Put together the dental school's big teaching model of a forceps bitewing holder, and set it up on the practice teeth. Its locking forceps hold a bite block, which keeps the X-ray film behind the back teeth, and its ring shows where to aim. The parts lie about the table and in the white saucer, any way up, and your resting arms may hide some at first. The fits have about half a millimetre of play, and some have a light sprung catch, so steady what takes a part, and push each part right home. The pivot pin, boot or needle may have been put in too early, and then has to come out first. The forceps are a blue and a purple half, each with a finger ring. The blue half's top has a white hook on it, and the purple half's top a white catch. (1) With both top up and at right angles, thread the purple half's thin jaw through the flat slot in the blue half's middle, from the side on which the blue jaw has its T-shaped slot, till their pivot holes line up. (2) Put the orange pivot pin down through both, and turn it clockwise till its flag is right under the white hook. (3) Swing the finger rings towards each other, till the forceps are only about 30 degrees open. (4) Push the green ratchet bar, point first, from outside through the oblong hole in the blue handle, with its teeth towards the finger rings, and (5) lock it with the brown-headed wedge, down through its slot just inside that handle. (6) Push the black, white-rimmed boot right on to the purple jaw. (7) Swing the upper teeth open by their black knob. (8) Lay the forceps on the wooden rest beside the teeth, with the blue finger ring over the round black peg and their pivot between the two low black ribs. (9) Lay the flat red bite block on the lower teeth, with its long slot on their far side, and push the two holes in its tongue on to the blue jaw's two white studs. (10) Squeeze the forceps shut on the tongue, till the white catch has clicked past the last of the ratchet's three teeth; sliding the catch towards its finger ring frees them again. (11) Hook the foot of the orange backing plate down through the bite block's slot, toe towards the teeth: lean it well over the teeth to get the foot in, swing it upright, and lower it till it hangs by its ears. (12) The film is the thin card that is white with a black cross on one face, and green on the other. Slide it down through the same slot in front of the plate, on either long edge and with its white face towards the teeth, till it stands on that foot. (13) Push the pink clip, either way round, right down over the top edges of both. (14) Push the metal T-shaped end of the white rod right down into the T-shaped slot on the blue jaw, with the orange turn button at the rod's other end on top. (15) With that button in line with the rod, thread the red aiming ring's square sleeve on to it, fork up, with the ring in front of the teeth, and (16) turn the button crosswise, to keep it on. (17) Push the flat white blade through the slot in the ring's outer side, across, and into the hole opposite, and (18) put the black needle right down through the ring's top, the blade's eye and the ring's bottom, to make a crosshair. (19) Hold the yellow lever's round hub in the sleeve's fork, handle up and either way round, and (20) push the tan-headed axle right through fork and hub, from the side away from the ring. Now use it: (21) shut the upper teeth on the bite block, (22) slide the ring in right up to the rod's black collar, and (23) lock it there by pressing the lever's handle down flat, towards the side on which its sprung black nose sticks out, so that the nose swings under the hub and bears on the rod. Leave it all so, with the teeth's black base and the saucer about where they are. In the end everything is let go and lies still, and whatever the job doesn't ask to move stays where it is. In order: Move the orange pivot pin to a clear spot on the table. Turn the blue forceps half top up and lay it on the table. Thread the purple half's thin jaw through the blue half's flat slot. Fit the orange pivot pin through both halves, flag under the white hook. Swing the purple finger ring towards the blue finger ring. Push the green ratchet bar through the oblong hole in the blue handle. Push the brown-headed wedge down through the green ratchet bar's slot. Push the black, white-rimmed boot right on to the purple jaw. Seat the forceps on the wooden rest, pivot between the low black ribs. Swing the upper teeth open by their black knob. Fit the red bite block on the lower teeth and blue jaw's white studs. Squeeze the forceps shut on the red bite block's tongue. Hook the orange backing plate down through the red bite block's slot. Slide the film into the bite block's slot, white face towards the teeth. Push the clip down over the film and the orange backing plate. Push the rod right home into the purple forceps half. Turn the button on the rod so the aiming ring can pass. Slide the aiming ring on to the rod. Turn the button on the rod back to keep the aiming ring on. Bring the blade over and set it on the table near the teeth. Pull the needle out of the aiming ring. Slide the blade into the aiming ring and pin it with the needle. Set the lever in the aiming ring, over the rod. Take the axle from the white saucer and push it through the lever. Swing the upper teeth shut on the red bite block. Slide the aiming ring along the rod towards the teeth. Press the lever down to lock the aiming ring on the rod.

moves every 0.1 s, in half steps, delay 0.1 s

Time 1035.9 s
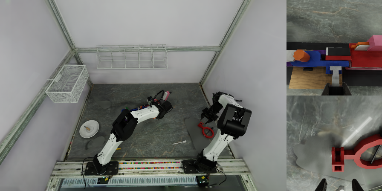C551 R617700350477596487558503418035 L514696370470570565592503539017

L498496499
L500492500
L502490501
L501490503
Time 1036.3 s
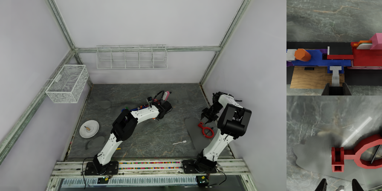C551 R617700350477596487558503418035 L514697370469570564592505539017

L503492502505500496490
L506494499506500494490
L506498499505500496490
L506500502
L508502503
L506504502
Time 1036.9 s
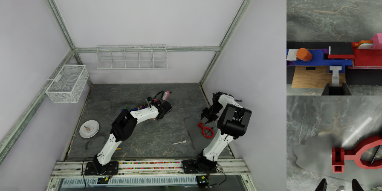C551 R617700350477596487558503418035 L513697369470570565592504539017

L503504502
L504502500
L504502500
L504502500
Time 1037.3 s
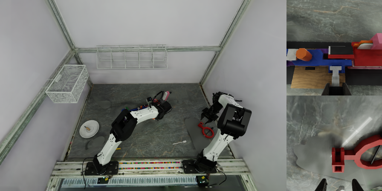C551 R617700350477596487558503418035 L513697369470570565592503539017

L506502502
L503504502
L504504500
hold
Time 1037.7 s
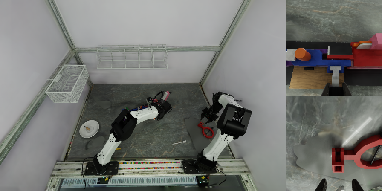C551 R617700350477596487558503418035 L514697369471569566592502539017

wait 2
L499502502
L498502503
L496502507
L495504508
L495504508
L494506506
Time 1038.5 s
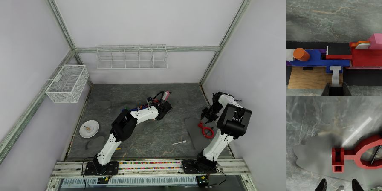C551 R617700350477596487558503418035 L514697370471569566592501539017

L492508505
L492508505
L492506505
L492506505
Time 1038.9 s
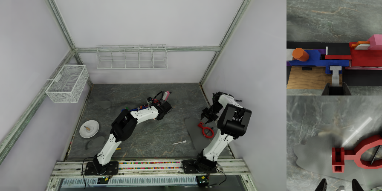C551 R617700350477596487558503418035 L514697370471569566592501539017

L492506505
L492506505
L493506503
L496506502
L496506502
L496506502
L496506502
L496506502
L497506501
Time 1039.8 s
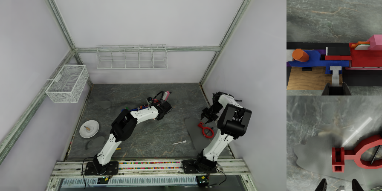C551 R617700350477596487558503418035 L514697370471569566592502538017

L498506499
L498506499
L499506497
L498506499
L498506499
L498504499
L498504499
L498504499
L498500496496500502490
L496494495
L498486496
L500480500
L500480500
L504480500
L508482503
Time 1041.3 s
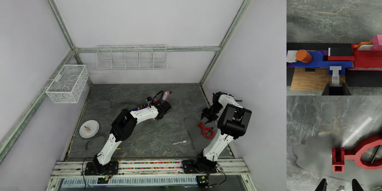C551 R617700350477596487558503418035 L513697370469570565592504539017

L509480504
L511480505
L511480505503500495490
L509484504503500495490
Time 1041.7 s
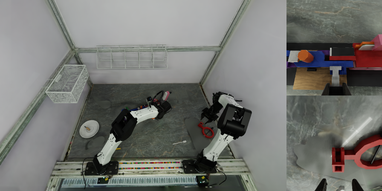C551 R617700350477596487558503418035 L513696370469570565592505539017

L506490502
L504494500
L504492500
L503494499
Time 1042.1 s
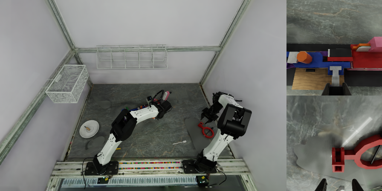C551 R617700350477596487558503418035 L513695370470570565592504539017

L503496499
L503496499
L501496498
L500496500
hold
L500496500
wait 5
L505500496
L509502494499502497490
L507502493
L507504493
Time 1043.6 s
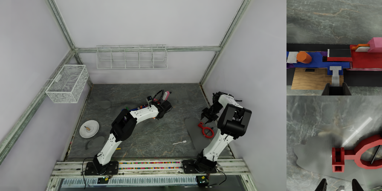C551 R617700350477596487558503418035 L514695370470570565592503539017

L506506494
L506508494
L503512495
L504514493
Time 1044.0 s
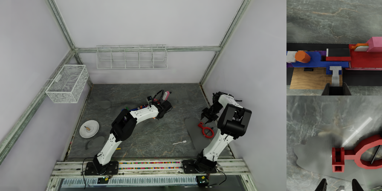C551 R617700350477596487558503418035 L514695370471570565592502539017

L503516492
L502512494
L502512494
L502510494
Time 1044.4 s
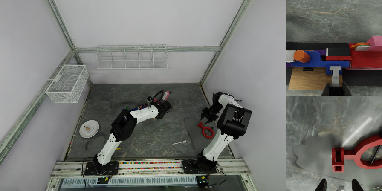C551 R617700350477596487558503418035 L514696370471570565592502539017

L502510494
L502510494
L502506494
L503504495
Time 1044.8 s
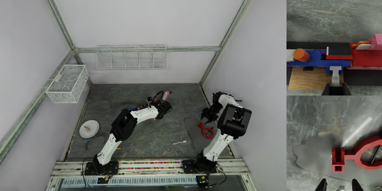C551 R617700350477596487558503418035 L514697370471570565592502539017

L502502497
L502502497
L504502498
L504502498
L504502498
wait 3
L500502500
L498502503
L497502505
L496502507
L496504507
L496506507
L496506507
L496506507
L494506506
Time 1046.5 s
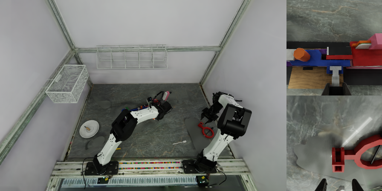C551 R617700350477596487557503418035 L514697369471570566592502538017

L496506507
L496506507
L497506505
L499506502
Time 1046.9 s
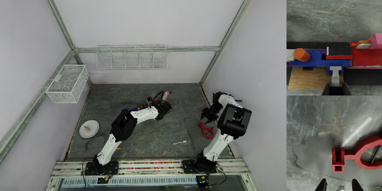C551 R617700350477596487558503418035 L514697370471569566593502538017

L499504502
L499504502
hold
L499496502
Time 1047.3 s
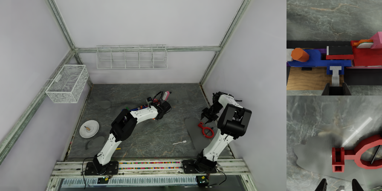C551 R617700350477596487557503418035 L514698370472571565593502538017

L498496503
L498496503
L498496503
L498496503
L500502504
L502508504
L502510504502500501490
L501516503
L499520502499500502490
L500524500
L500524500
L501524498
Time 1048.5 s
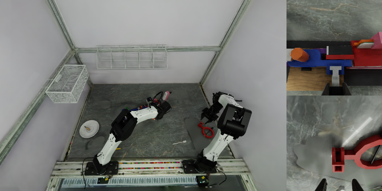C551 R617700350477596487557503418035 L514699370472571565593502538017

L500524500
L500524500
L500524500
L501524498
L501522498
L501516498
L501504498
hold
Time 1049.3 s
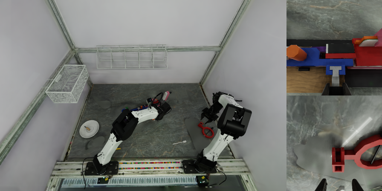C551 R617700350477596487557503418035 L514701370471570565593503538017

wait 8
L500506500
L500510500496500500490
L500510500
L501508498
L503508499
L503508499
L503508499
L503508499
L503508499
L503508499
L503508499
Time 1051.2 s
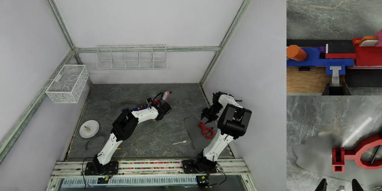C551 R617700350477596487557503418035 L514701370471571565593503538017

L503508499
L503508499
L503508499
L503508499
L503504499
L503502499
L503502499498502499514
L503502499498502499509
L501502498498500499506
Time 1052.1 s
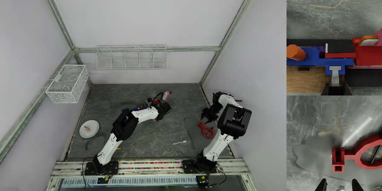C551 R617700350477596487557503418035 L515702370473572564593503537027

L494492501
L494492501
L494492501
L496494500
L496488495
L496484488
L496480483501498503500
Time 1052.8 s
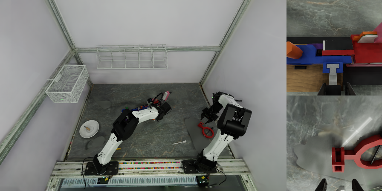C551 R617700350477596487557503418035 L515702370473572564593503537026

L494476480
L501464472
L511452469502500501500
L510452473
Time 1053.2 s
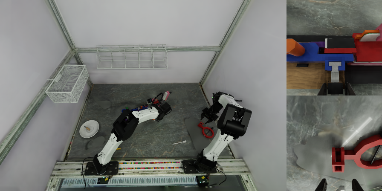C551 R617700350477596487557503418035 L515702367472573562593504537026

L507454485507500500500
L498456496507498500500
L497456501510498499500
L499456502510498499500
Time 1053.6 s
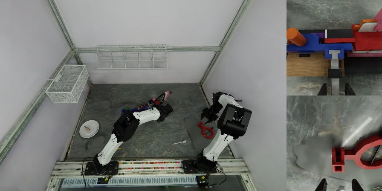C551 R617700350477596487557503418035 L516701365472574561593506537026

L500456504511498498500
L500458504511500498500
L500460504511500498500
L500466504508500498500
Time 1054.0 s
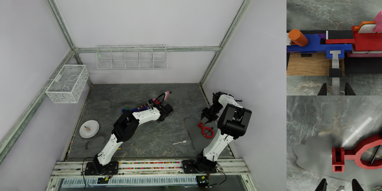C551 R617700350477596487557503418035 L516698365472573562593504537026

L498484503
hold
L498508499
L498508499
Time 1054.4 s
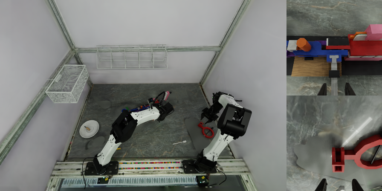C551 R617700350477596487557503418035 L516695366473571564593502537026

L498508499
L498508499
L498508499
L498508499
L498508499
L498508499
L498508499
L503508495492510505500
L507508493488522507500
L511510490483530508500
L518506490480536506500
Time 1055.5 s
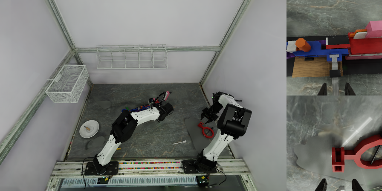C551 R617700350477596487557503418035 L515698365473573563595509531026

L521488490479540503500
L518478487478542500500
L514474485476546501500
L514476485475548503500
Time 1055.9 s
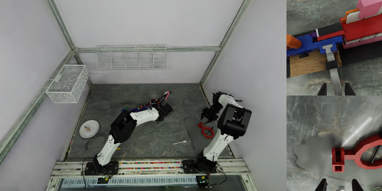C551 R617700350477596487557503418035 L516697362480579558598517511026

L516480486475550503500
L514486483472552503500
L513486480471552505500
L511484479471552505500
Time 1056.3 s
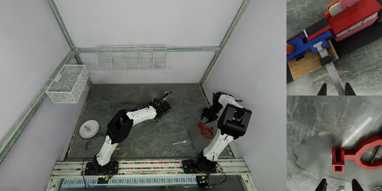C551 R617700350477596487557503418035 L516696362489585551597521486026

L512482477471552505500
L516476479472552503500
L516472479470552502500
L516472479471552501500
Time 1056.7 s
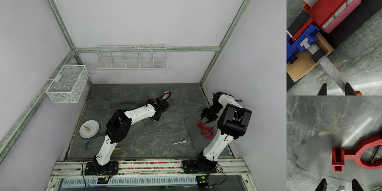C551 R617700350477596487557503418035 L515695360494592540589523460026

L514474478470552502500
L512482477469552504500
L512486474468552506500
L510498473467552507500
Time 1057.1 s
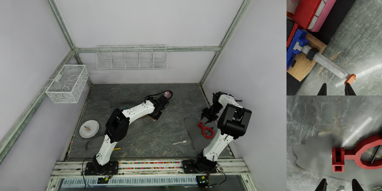C551 R617700350477596487557503418035 L517689360500595530576520438026

L505510470465552511500
L504512472465550511500
L501508472466544509500
L499506471470538507500
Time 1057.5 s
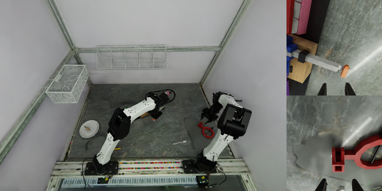C551 R617700350477596487557503418035 L518688360499598517558515420026

L495504471471534508500
L495504471472530506500
L505504482477524502500
L509506489481518500500
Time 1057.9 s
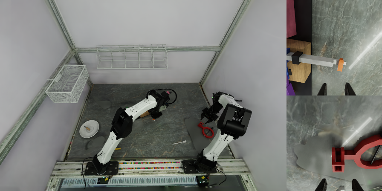C551 R617700350477596487557503418035 L518687358496600509545510411026

L514506497485514497500
L514506500489512495500
L515506503489510495500
L512506500489506495500
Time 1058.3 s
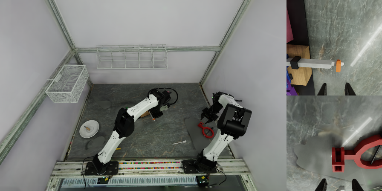C551 R617700350477596487557503418035 L519687360496600507538508408026

L510506499490504494500
L504510493491502496500
L504510493491500496500
L504510493491500496500
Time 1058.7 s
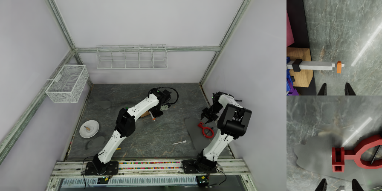C551 R617700350477596487557503418035 L520687360497600506537507407026

L504510493491500496500
L505508496493500496500
L506504499
L504500500
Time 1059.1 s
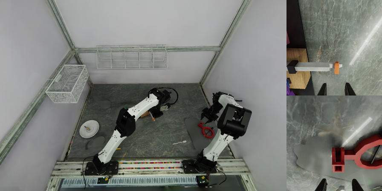C551 R617700350477596487557503418035 L520688360498600503537503407026

L504500500
hold
hold
hold
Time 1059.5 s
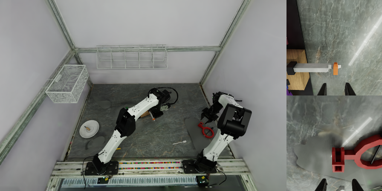C551 R617700350477596487557503418035 L521688360499600502537502407026

L502504501502502501493
L503508499502504504493
L503508499
L503506499
hold
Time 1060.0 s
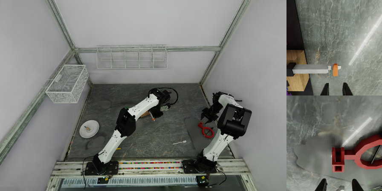C551 R617700350477596487557503418035 L521689360498600501536502407019

hold
hold
hold
hold
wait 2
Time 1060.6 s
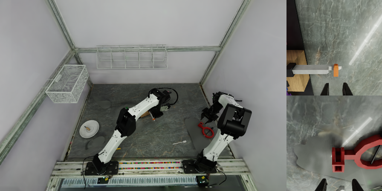C551 R617700350477596487557503418035 L520689360498600502536503407019

hold
hold
hold
hold
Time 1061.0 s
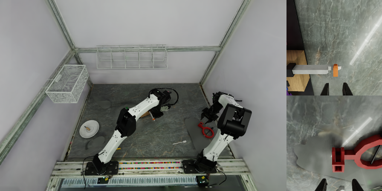C551 R617700350477596487557503418035 L521689360497600502536503407019

hold
L504512505502500497500
L507524507
L506532506504500498500
L504522505
L502516501
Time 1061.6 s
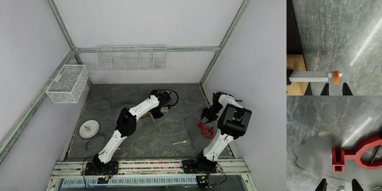C551 R617700350477596487557503418035 L521694360497600503535503407019

L500506500
L498506496
L496502495501500498500
L495496497
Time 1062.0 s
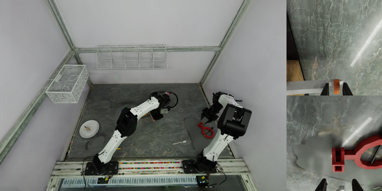C551 R617700350477596487557503418035 L522698360497600503535504406019

L492498497
L491496496
L491492496
L494488498
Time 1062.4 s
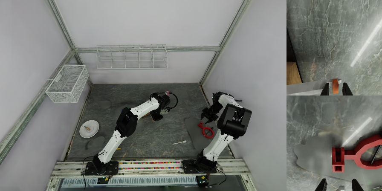C551 R617700350477596487557503418035 L522700359497600503535503406019

L493486500
L493486500
L493486500
L493486500
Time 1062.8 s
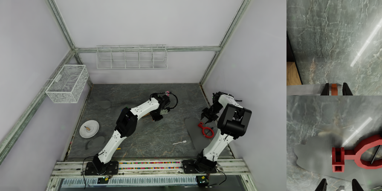C551 R617700350477596487557503418035 L521699359498600503535504406019

L496488500
L498494499
L498496499
L500496500
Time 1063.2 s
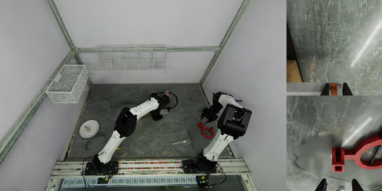C551 R617700350477596487557503418035 L521698359498600504535504406019

L500496500
L500496500
L500496500
hold
hold
